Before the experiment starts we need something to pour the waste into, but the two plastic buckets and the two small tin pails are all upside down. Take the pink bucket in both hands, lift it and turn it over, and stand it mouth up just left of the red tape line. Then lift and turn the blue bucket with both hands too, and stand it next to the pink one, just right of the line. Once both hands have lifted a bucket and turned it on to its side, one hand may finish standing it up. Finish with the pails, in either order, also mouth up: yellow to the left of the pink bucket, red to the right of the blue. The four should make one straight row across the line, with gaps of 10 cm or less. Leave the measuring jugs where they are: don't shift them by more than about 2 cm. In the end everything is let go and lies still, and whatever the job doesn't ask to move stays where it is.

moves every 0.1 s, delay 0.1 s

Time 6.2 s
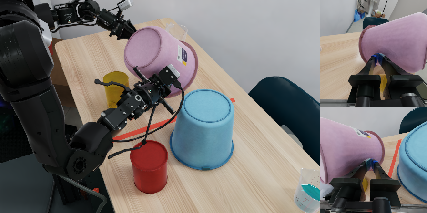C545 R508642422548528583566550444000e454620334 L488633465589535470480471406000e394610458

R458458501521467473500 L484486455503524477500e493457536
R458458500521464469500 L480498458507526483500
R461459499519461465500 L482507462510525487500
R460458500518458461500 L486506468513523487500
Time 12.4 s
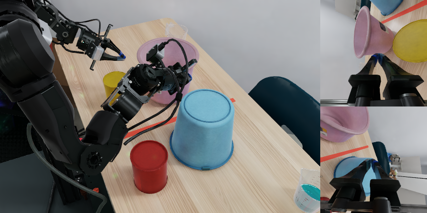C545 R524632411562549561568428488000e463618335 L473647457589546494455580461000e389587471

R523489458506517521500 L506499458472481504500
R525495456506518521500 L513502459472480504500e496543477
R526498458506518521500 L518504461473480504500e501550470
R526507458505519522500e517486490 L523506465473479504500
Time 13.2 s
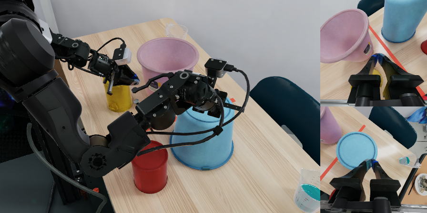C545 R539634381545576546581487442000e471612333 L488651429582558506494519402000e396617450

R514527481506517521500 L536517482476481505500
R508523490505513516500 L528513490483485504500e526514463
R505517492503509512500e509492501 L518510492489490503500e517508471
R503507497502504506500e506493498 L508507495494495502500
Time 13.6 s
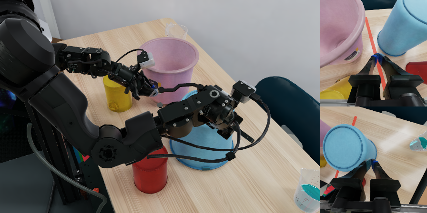C545 R544644375534583544568511427000e475610337 L500656423577564506517489402000e408625436

R502503495499502502500 L502504497
R502501497
R501500497
R501500497
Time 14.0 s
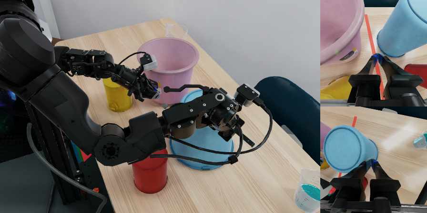C545 R544645375532584545566515426000e476609336 L501658422576565506519487403000e410626433

R501500497
R501500497
R501500497
R501500497
R501500498
R501500498
R501500498
R500500498
R500501498
R500501498
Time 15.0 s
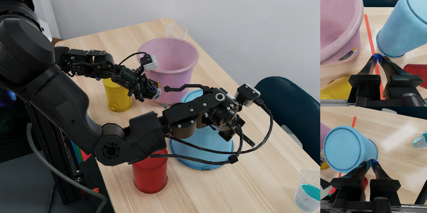C545 R545645375532584544565514426000e477609336 L502658422576565506519487403000e410626432

hold
hold
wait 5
R503505495500502502500 L501501495498497500500
R505510490501504505500 L502502490495495500500
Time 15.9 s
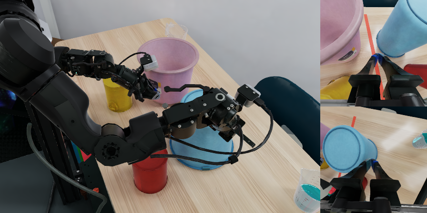C545 R545645374532584544565514425000e477608337 L502658422576565506520486403000e410626432

R506522491503507510500 L511505485488491501500
R506532493504510513500 L521507485484488502500
R499536507504510514500 L532508493483489504500
R495534517504508514500 L537509503485490505500
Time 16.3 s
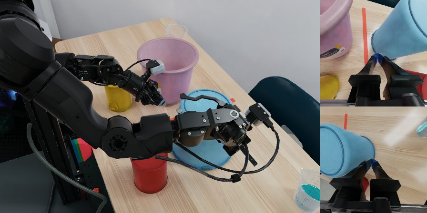C545 R547655370526587543552525419000e481606340 L508660416573568504533470410000e416626425

R495524522504504510500 L532508507490493505500
R495515520503502507500 L525508502494496505500
R493507520502499504500 L517505495496498503500
R492502522503498502500 L512501488497500500500e514495504
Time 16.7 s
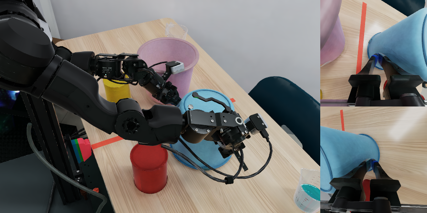C545 R546663376518588545543534416000e485603347 L520663417568573501543461419000e430624422

R492497524505496501500 L507497483497503499500e507497505
R490494532508494501500 L506492475496508497500
R487491534511492500500 L503488470495510494500
R484488537513490498500 L501484466494512492500
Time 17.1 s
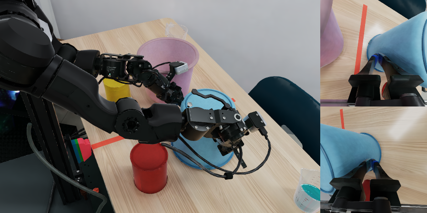C545 R546663377518588544543534416000e484604347 L522663417568573504545462419000e432623423

R479484532515489495500 L499476463495514487500
R475481529516488492500 L496471461497515483500e481506508
R469479526516486490500 L495464461498516479500e477506511
R465478524516485490500 L494459462499516476500
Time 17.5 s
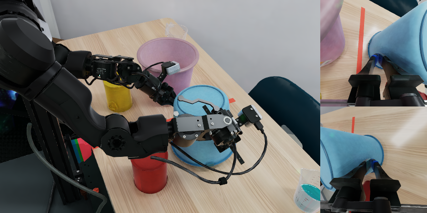C545 R543656379526580554551537422000e477610341 L517661416575567502537461416000e425625426

R463478522517486489500 L493456461499517474500
R463478521518486488500e469510476 L492454460499518473500
R466484522515487492500e477505481 L495459461497517478500
R469490522511487496500 L497465462496516483500e492499508
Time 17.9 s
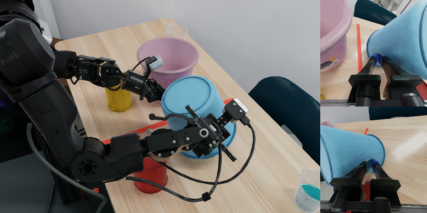C545 R537647377536565567563536432000e466615332 L511653415588547500520461410000e414626430

R473496525509488499500 L502470466496513487500e499499506
R477499525507490501500 L504474464495513490500
R479500525506490502500 L506475464494512491500
R479501525506490502500 L506475465494512491500
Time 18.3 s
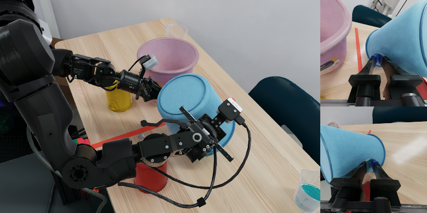C545 R535645377537561570566536434000e463615329 L510651415591542498516463409000e411626433

R479501525506490502500 L506475464493512491500
R479501525506490502500 L506475464493512491500
R479501525505490502500 L506475464494512491500
R479501525505490502500 L506476464494512492500
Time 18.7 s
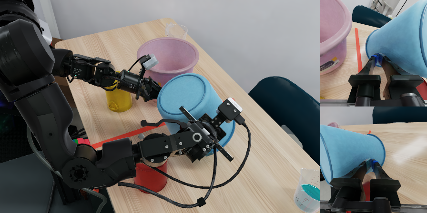C545 R535645377537561570566536434000e462615328 L510651415591542498516462409000e411626433

R475499524507489499500 L502472464495514489500
R471497523509488497500 L497468463497516485500
R464492521512485492500 L489462462500521479500
R459486520515484487500 L482459460502525475500
R456484520517482484500e478489472 L479460461502527474500
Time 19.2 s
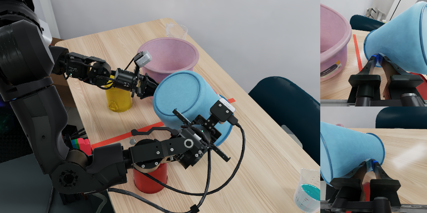C545 R532642376541551576572532439000e459614325 L507646415595529492502467406000e407625437

R456482520518481483500e493466456 L478464463503528475500
R453488519515476485500 L478470468505528476500
R450496518513474488500 L480474475506527477500
R450501516510473489500 L483477480507527479500
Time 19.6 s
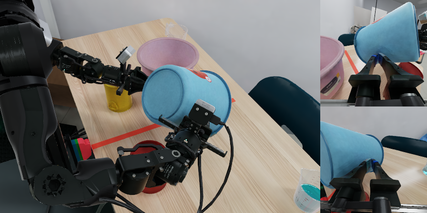C545 R528632376545520587586516452000e457603312 L500637411594502466467482407000e402621446

R452503516509472489500 L486477485509525479500
R456504516507472489500 L489479488511523480500
R461505516504473488500 L490481489511522482500
R466505517501475486500 L492481490513520483500
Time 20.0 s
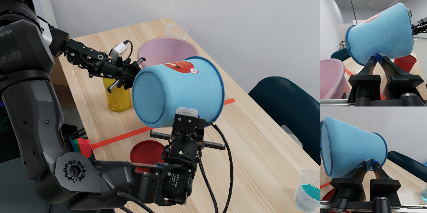C545 R521627375525501597596491475000e464596310 L495633411580490440441510420000e406617454

R470504518500477485500 L494482491514518483500
R474502517499479482500e515500510 L495481490515516483500
R477501517499481480500e514498508 L496482490515514483500
R479501515497483479500 L496482488515512482500
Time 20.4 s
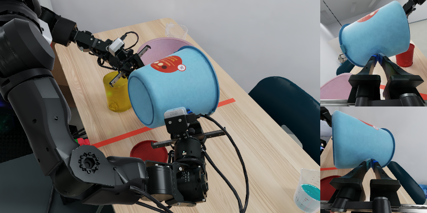C545 R516626376504501600592461497000e469596313 L494631414566495425433542439000e411613460

R482497515499484478500 L495485485515511483500
R485493515501485477500 L495487484515510483500
R489490516502485477500 L496488482515510482500
R492491515502485477500 L497491480515509482500
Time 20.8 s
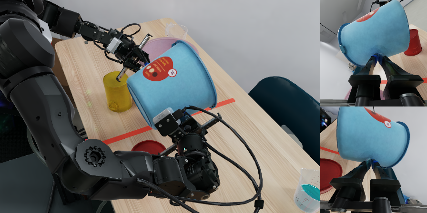C545 R514628376491515598573433517000e471594314 L496629415560503420442571460000e414609463

R495490515502486476500 L498493480515508483500
R497494517501485477500 L501496481516506484500
R498497517500484477500 L505494481516505483500
R501501516499485477500 L510492480514504483500
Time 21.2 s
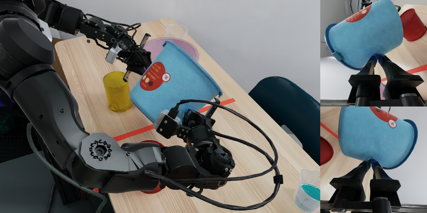C545 R518626376487526596540413529000e475593316 L497632414558517420456589488000e416608464

R504505514497485478500 L513490479513502483500e510507493
R507509514495485478500 L515491477513500483500e510509491
R510511516495486478500 L517491476512499484500
R511515517494488478500 L519494475512498484500
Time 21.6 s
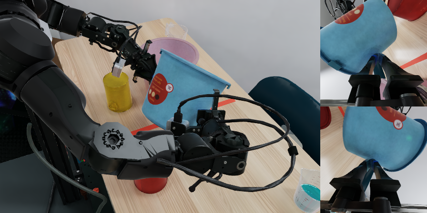C545 R526629376488542590503410543000e480592321 L503637413565530430471595514000e419609463

R514518518494490478500e513498518 L520496473513497484500
R513524520494491478500 L522502473513496485500
R511532522492493478500 L524507473513494485500
R506540526494495480500 L525516477512493486500
